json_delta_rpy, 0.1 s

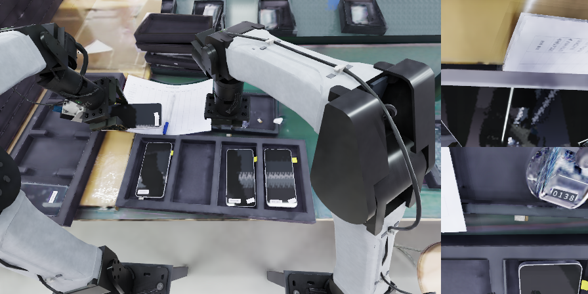R 364 12 94, 7 4 -100, -3 -100 -4, 26. L 381 287 112, 22 -26 -94, 97 17 18, 76. Camera 50 2 551, 48 4 -88, 4 -100 -3

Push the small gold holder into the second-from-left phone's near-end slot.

{"right": {"position": {"x": 0.8, "y": 0.8, "z": -0.1}}, "left": {"grip": 0.65}}
